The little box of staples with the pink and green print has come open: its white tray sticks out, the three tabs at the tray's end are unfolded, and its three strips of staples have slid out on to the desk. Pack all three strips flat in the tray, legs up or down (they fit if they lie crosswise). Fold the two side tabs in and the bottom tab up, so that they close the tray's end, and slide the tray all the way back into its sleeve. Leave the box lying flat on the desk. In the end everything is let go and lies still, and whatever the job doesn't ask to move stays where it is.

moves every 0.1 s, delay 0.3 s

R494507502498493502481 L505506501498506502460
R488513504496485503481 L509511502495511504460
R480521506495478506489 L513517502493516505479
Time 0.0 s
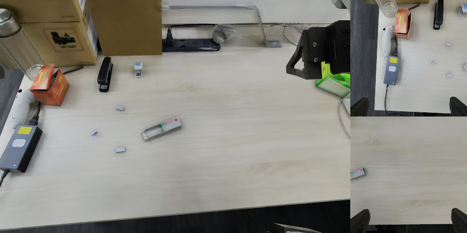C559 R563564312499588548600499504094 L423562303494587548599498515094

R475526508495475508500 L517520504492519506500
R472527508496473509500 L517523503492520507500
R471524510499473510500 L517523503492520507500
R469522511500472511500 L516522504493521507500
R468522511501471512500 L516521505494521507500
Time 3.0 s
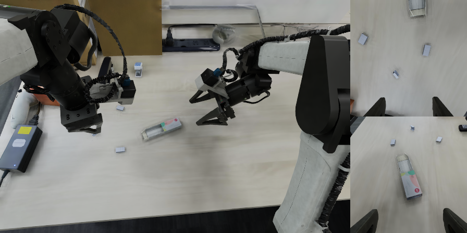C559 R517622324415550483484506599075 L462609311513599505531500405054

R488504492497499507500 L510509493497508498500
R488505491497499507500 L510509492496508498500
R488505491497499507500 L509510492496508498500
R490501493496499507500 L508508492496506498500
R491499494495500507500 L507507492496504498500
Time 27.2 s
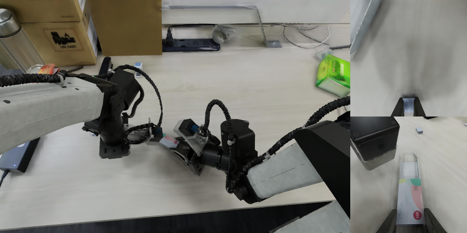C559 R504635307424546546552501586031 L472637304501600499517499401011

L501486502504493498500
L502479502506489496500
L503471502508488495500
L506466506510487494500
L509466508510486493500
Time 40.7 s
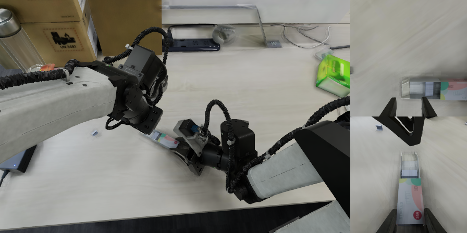C559 R504635306424546545552501586031 L483621322513594531588503453029

L460485494490507505500
L459491493488507505517
L459498492486507505517
L459502491486506505508
L460505490489507503500
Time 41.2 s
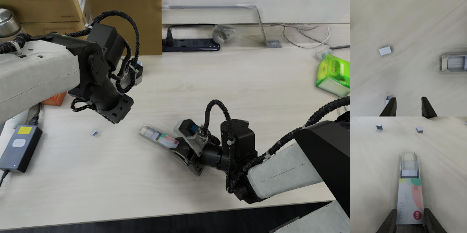C559 R504635306424546545552501586031 L466617323506597521585506448037

L464506490493507502500
L468506491495507501500
L480505491496505500500
L489511491496504499500
L495514492497504499500
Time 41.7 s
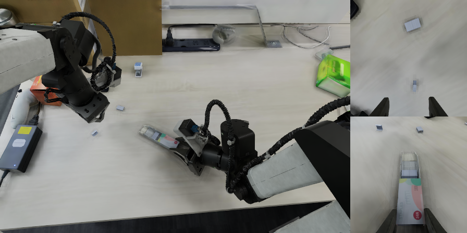C559 R504635306424546545552501586031 L450621323502599512582505443046

L496516493497503499500
L496514497
L497511500
L497507500
L500506499
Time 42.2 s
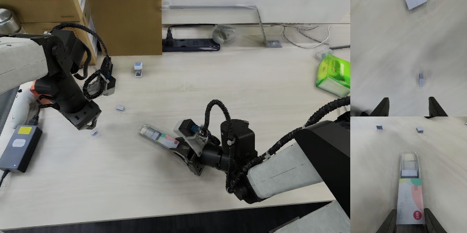C559 R504635306424546545552501586031 L447626320501600507579503439046

L502506499500498498500
L503505499499498498500
L503505499499498498500
L503505499
L503503499
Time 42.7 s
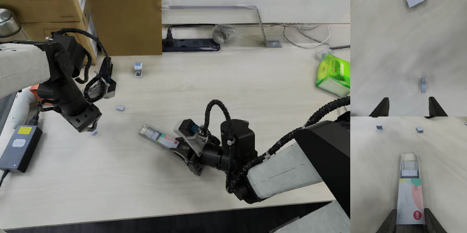C559 R504635306424546545552501586031 L447629320501600508578504438046

L502502498
L502501497
L502501497
L503501497
L503500497
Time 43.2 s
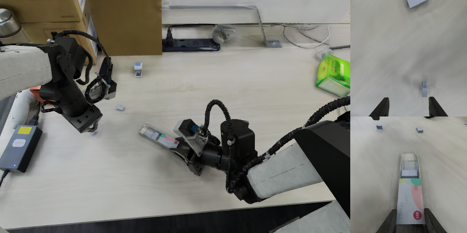C559 R504635306424546545552501586031 L447630321501600508578504438046

L503500497
L502500497499498498500
L502500497
L502500497
L503500497
L503500497
L503500497
L502500498
L502500498
L503500498
L503500498
L503500499
L502500499
L502499499
L503499499
L503499499
L503499499
L502499499
L502499499
L502499500
L502499500
hold
L502503498498499499500
L503506498497498499500
L503509497497498499500
L503509497496498499500
L502508497497499499500
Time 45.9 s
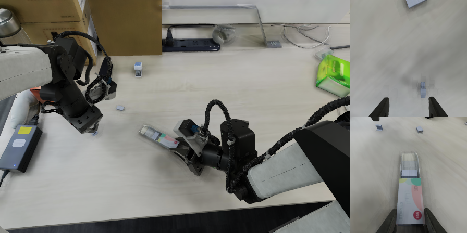C559 R504635306424546545552501586031 L447630320502600507579502439046

L502509497496499499500
L502506498
L501504498
hold
L501500500500500500495
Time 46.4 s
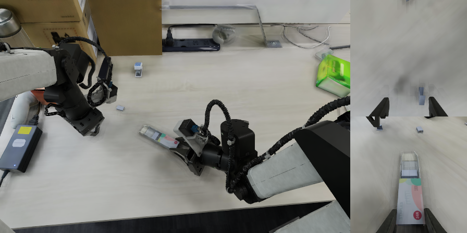C559 R504635306424546545552501586031 L447634319502600502580499440046

L501500500500500500495
L501500500500500500492
L501500499500500500492
L501500499500500500492
L501500499500500500492
